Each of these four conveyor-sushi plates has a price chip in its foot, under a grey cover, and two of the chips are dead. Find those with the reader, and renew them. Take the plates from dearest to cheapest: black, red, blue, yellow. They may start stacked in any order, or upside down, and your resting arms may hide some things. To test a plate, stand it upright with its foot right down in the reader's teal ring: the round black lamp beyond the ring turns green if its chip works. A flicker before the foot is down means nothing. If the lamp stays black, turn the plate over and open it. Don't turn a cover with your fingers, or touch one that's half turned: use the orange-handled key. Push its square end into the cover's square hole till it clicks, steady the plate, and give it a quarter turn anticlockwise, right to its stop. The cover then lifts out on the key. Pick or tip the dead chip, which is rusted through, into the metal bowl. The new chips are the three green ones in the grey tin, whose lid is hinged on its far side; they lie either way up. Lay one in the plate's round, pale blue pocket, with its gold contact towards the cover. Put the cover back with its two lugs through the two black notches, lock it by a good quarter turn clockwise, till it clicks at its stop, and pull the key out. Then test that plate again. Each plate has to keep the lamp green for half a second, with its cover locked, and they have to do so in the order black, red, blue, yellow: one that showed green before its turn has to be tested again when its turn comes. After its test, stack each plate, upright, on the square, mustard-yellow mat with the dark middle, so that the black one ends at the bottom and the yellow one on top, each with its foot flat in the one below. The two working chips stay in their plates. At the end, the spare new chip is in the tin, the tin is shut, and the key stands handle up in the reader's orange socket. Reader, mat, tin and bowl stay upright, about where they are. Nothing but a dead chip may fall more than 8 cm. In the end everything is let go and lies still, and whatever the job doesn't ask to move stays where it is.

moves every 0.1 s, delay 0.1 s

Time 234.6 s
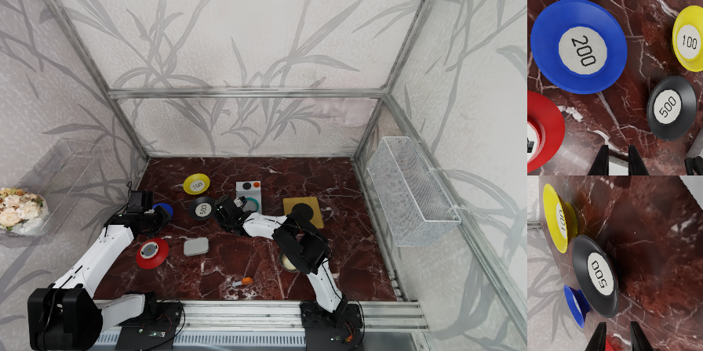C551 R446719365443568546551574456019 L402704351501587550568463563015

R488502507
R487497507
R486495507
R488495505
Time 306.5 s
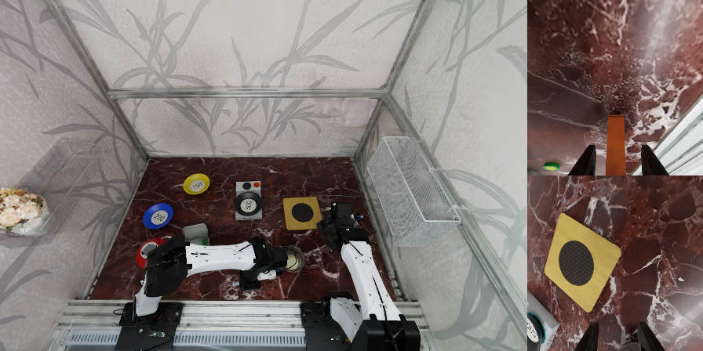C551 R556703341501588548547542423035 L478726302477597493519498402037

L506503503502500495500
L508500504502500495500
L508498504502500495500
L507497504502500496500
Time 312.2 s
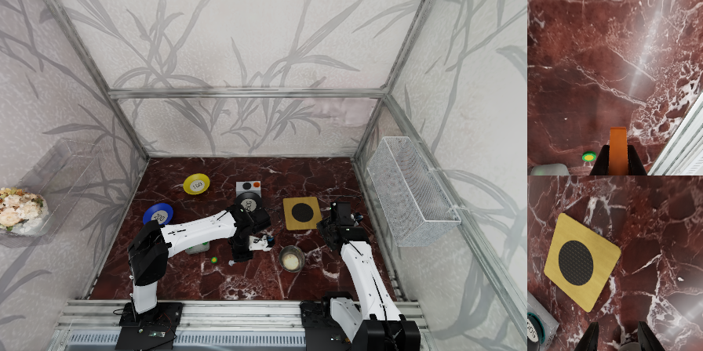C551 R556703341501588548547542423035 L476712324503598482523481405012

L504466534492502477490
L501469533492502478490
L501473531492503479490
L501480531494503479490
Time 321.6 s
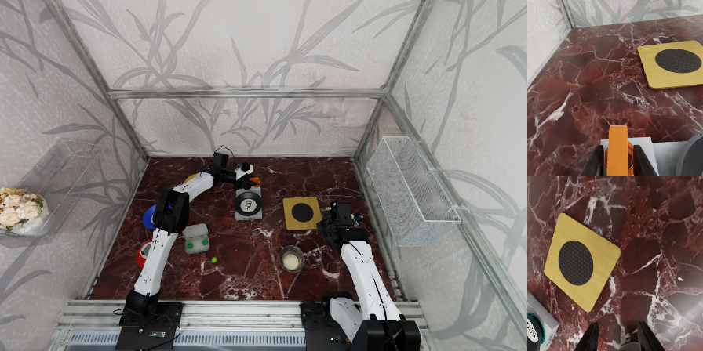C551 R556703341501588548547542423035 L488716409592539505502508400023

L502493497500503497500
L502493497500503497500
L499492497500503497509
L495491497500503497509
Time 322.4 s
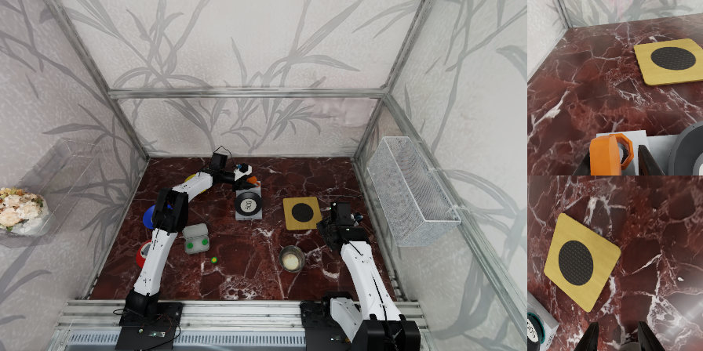C551 R556703341501588548547542423035 L484716408593538503500507400031

L477474497497495502500
L490474494493489506500
L499477494489484509507
L503480496487481511507
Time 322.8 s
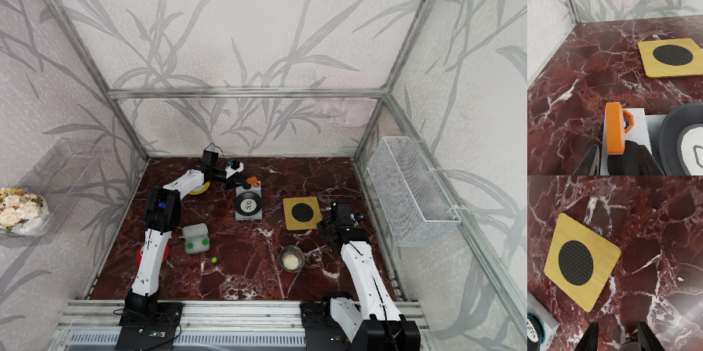C551 R556703341501588548547542423035 L477711407590542508508502400034

L504484499486478512508
L501489499485476513500
L498492499484475513506
L496492500484474513500
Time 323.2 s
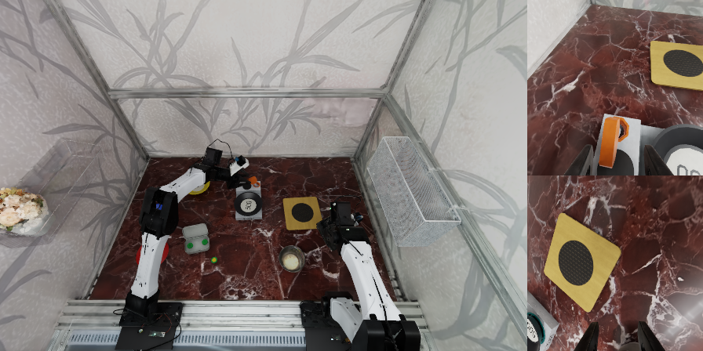C551 R556703341501588548547542423035 L480708406582554518526492404043

L495491500484474513505
L495490501484474514500
L496485502486474513506
L496482502487473512500
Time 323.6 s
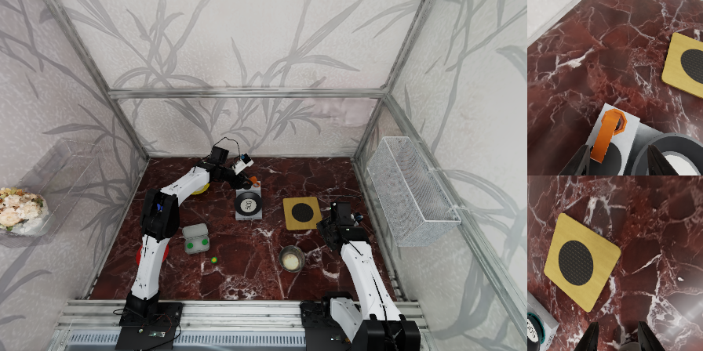C551 R556703341501588548547542423035 L481706406568569526550483415050

L497487498489471511506
L497489495491469510500
L498491495493468509510
L498487497496467508509
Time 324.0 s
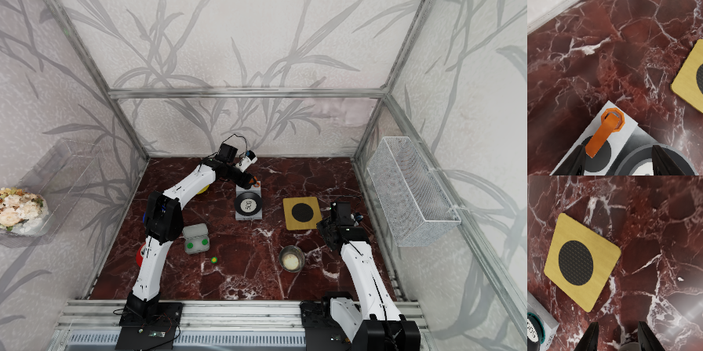C551 R556703341501588548547542423035 L483706403552579533571482432061

L497487499499467507505
L495488501501466506500
L495487503505465504500
L494487504507465502500
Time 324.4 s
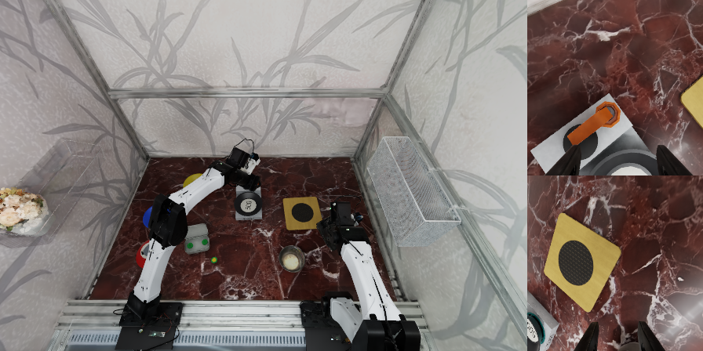C551 R556703341501588548547542423035 L485708401538583542586486451063

L493488504509465501500
L493488506510466500500
L492487508509473499500
L493487508510474499500
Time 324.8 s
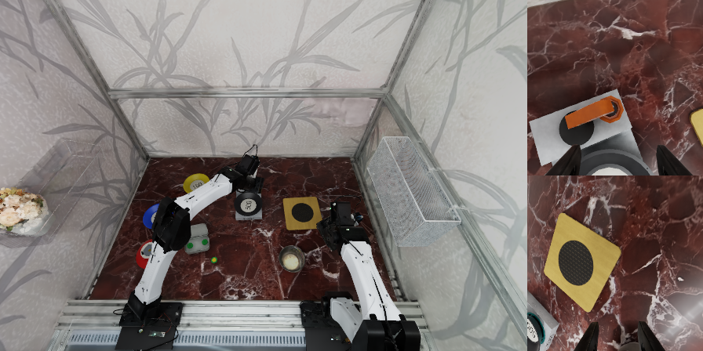C551 R556703341501588548547542422035 L486708399522582553596491474063

L494490507509473500500
L494492507509476500500
L495494506507483500500
L493501506504488501500
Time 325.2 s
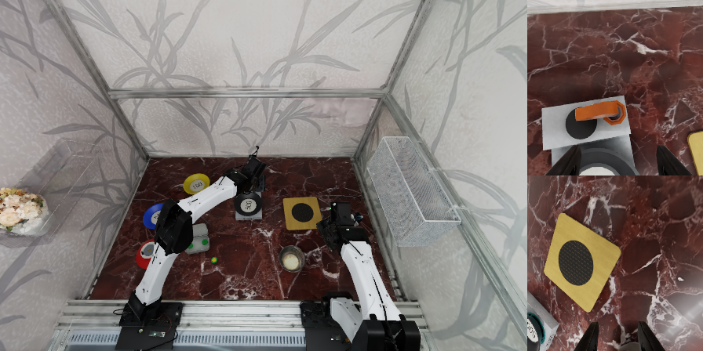C551 R556703341501588548547542422035 L487705399513578561599491491063

L492503507503491501500
L492503506502493502500
L493504506502495502500
L495504505501496502500
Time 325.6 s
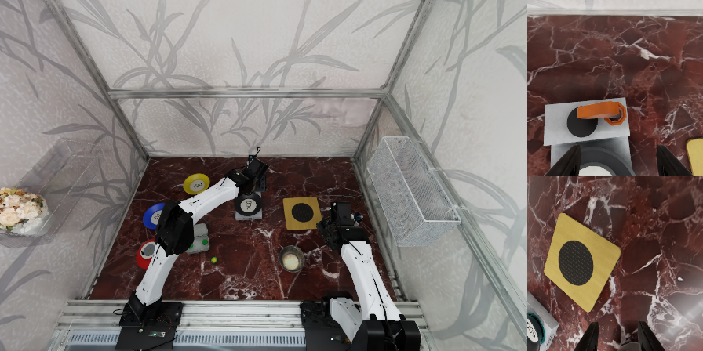C551 R556703341501588548547542422035 L486705399510577564599491496063

L496504503
L498502502
hold
hold
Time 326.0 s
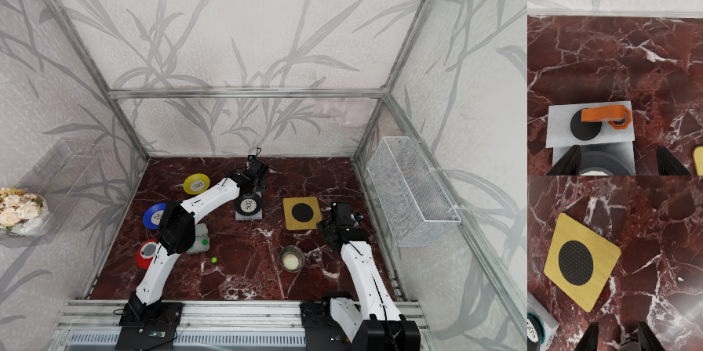C551 R556703341501588548547542422035 L485706400507576564600492498063

hold
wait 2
L497503504496499494500
L494507509492497488500
L492510513488496483500
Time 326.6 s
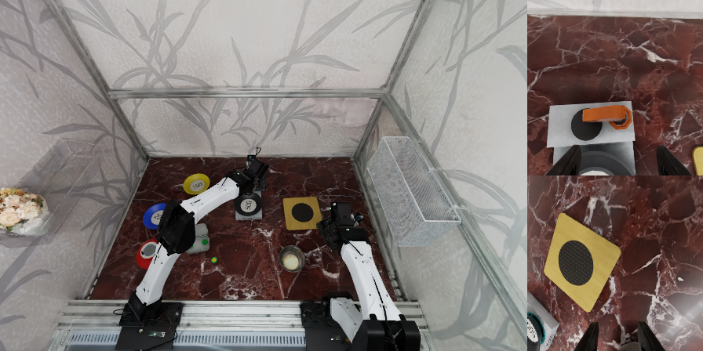C551 R556703341501588548547542422035 L484706402510578562599487501063

L492513513485495480500
L497515509485496481500
L502516504485498481500
L508515500489500487500
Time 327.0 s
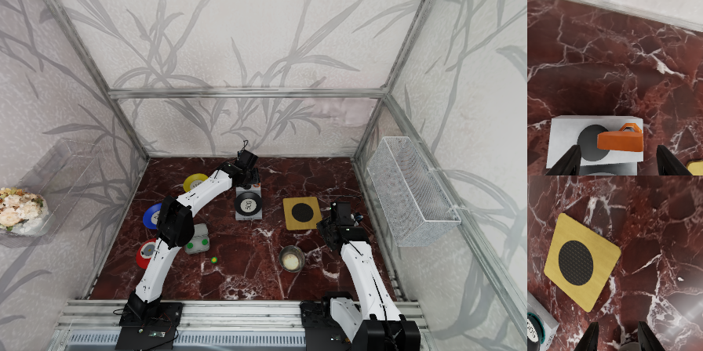C551 R556703341501588548547542422035 L480710408519582554595471511063

L510514498493502491500
L511513499496502495495
L510512500497502496495
L510512503498502497494
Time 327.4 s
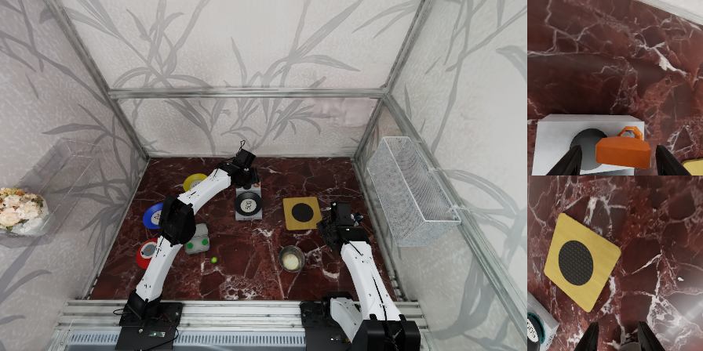C551 R556703341501588548547542422035 L481713408522584550594468512059

L509511504499502497500
L507507502
L506503501
L505499501
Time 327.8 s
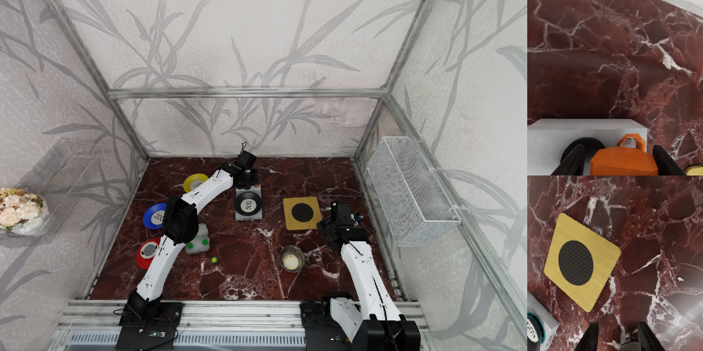C551 R556703341501588548547542422035 L482716409523584549594468512056

L505499501
L505499501
L505500501
L504500501500501498460
L503500501500501499460
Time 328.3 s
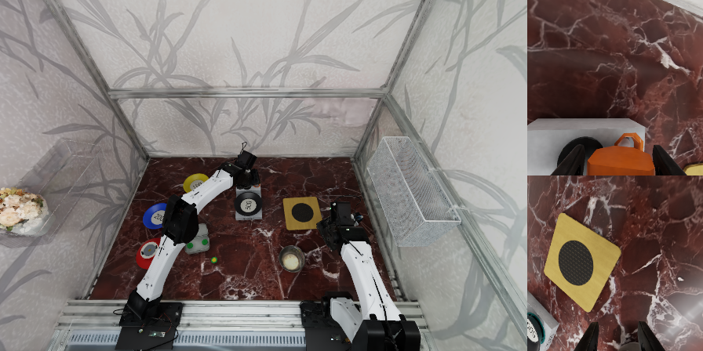C551 R556703341501588548547542422035 L483716409524584549594466511045

L501500501500500500460
L501500501500500500460
L501500501501500500460
hold
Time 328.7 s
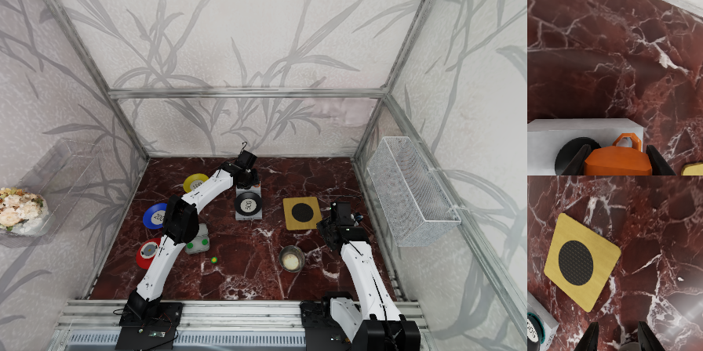C551 R556703341501588548547542422035 L483716409524584549594467511045

hold
L501496501
L500491501
L500484501
L499476501
L498467501
L496460501
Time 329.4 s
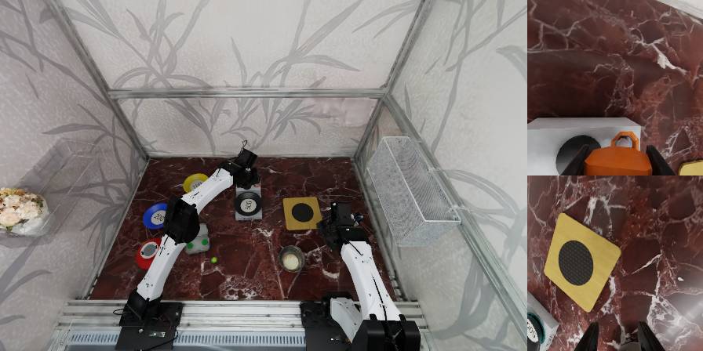C551 R556703341501588548547542422035 L484710410525583550593466511045

L496469501
L493487495
L491506491494500503490
L492510490494500504490
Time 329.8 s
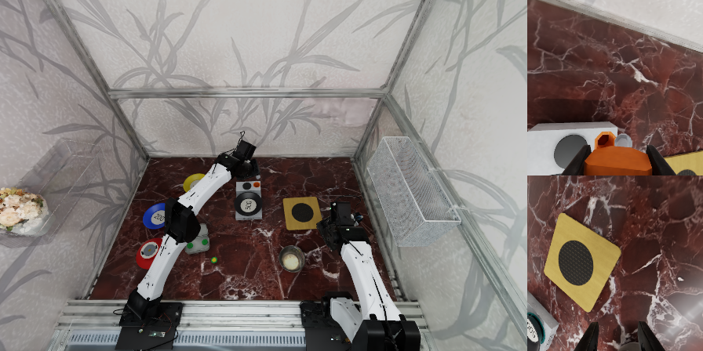C551 R556703341501588548547542422035 L484703411527581553592463510045

L493508492495500503490
L494505494496500503490
L495503495497500502490
L496501497
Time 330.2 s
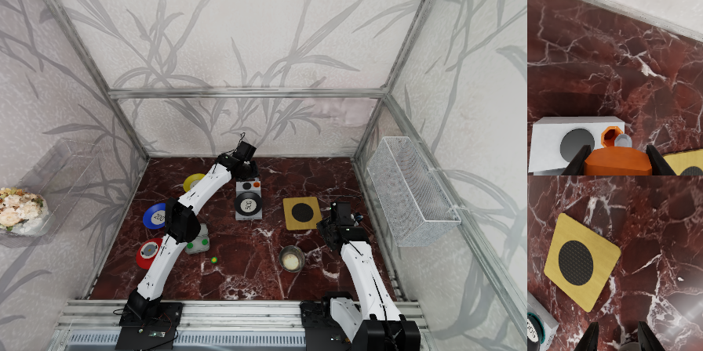C551 R556703341501588548547542422035 L483705410525583549593465511045

L498499499
L499498500
L500497500
L501497500
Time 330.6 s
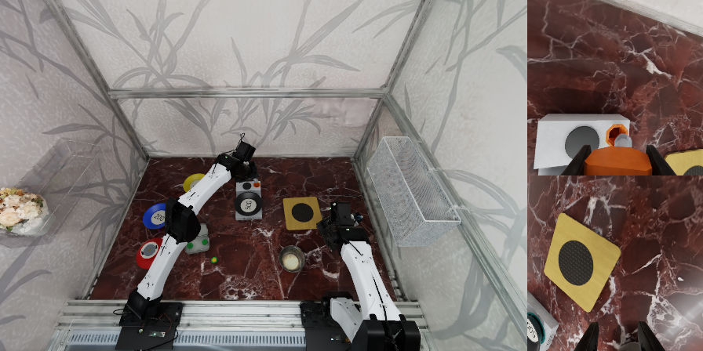C551 R556703341501588548547542422035 L482706409524584548593466512045

L501497501
L501497501
L501497501
L501497501
L501497501
L501497501
L501497501
L501498500
hold
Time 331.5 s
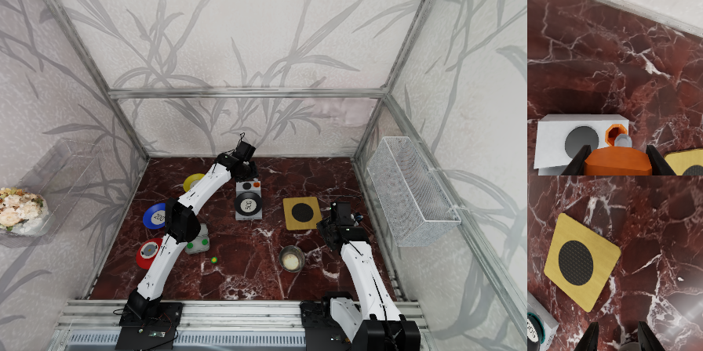C551 R556703341501588548547542422035 L483705409525584549593466511045

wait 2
R488501505501499502500 L488499495500498500490
R475502509503498504500 L476497491500496500490
R463504514505497506500 L463490487500494499490
R459505517507498506500 L459472491504492497490
